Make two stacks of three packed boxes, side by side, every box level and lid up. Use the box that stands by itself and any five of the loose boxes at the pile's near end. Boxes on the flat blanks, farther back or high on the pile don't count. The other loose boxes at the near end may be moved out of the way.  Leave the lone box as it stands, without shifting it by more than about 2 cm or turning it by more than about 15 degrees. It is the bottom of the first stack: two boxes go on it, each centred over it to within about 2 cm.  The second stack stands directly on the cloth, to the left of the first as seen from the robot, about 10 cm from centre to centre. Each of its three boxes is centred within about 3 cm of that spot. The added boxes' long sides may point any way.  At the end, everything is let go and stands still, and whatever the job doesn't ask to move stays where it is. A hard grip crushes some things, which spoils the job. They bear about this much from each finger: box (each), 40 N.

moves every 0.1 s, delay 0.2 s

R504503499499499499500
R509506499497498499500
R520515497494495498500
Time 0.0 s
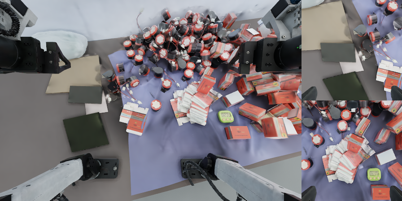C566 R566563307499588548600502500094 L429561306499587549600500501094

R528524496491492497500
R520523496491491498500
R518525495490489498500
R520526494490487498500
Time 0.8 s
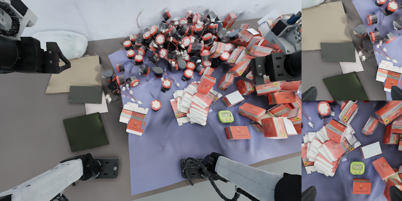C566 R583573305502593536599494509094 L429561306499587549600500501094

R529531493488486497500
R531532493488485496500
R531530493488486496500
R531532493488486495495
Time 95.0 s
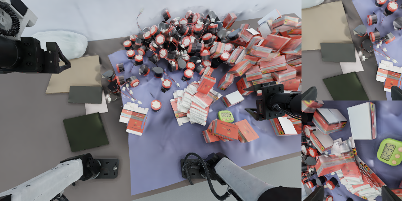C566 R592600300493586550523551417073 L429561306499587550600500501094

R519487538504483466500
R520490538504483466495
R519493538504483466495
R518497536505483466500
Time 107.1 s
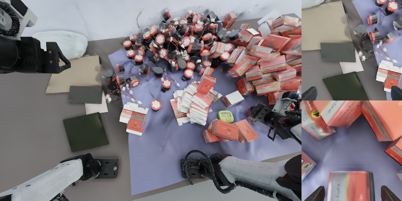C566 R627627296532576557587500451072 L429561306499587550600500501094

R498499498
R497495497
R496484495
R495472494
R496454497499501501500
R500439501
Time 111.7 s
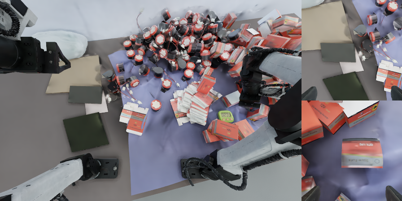C566 R619620303559575471450506413084 L429561306499587550600500501094

R500496490493500498500
R499496492495500500500
R499498495497500500500
R499499498
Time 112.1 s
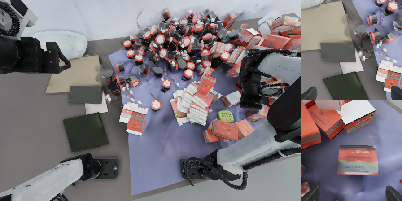C566 R620620300562571466451501413084 L429561306499587550600500501094

hold
hold
hold
hold
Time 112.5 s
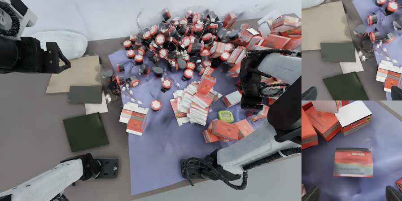C566 R619619299562570464451499413084 L429561306499587550600500501094

R502504499501501500500
R504508496500502500500
R508514493
R512517492
R513515496503501499500
R513512502504500498500
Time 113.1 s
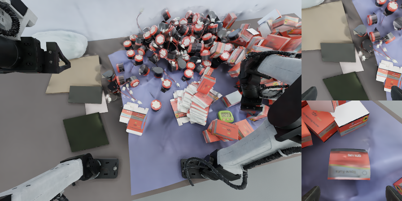C566 R620621296560570462450496414084 L429561306499587550600500501094

R512510505505500498500
R512509505505499498500
R512509504504499498500
R510508504504499498500
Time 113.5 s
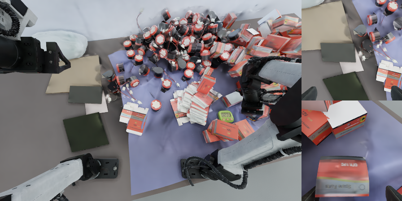C566 R622625294559570461449495414084 L429561306499587550600500501094

R510508505504500498495
R510508505504500498495
R510507504504500498490
R508505505504499498490
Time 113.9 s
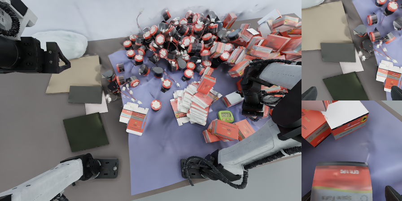C566 R624627293559570461449495414082 L429561306499587550600500501094

R507503506504499497490
R505502506504499498490
R505502505504500498490
R505501505503500498490
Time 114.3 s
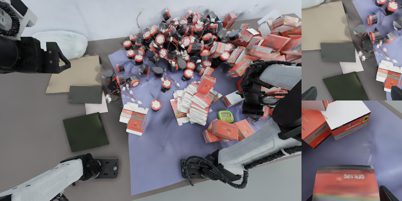C566 R625628293559570461449496414066 L429561306499587550600500501094

R505501505504500498490
R504501504503500498490
R503501504503500498490
R503501503503500499490
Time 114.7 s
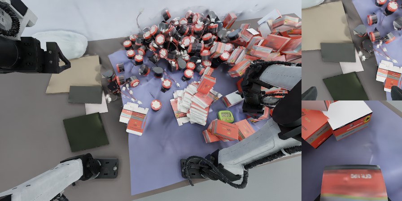C566 R625628293560570462449496414053 L429561306499587550600500501094

R502501503503501499490
R501501502502501500495
R501501502502501500495
R501501502502501500495
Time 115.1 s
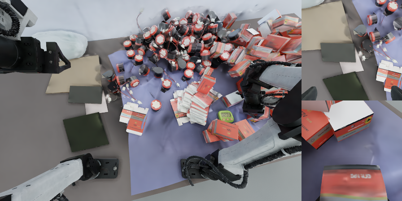C566 R626628293561570462450496413051 L429561306499587550600500501094

R501501502502501500505
R501501502
R500501502
R500501502
R500501502
R500501502
R500501502
R500499502
R500497502
R500489502503501501500
R499480502504501502500
R496467499510502507500
R492454498516503511500
R486444495519502515500
R481441494519499517500
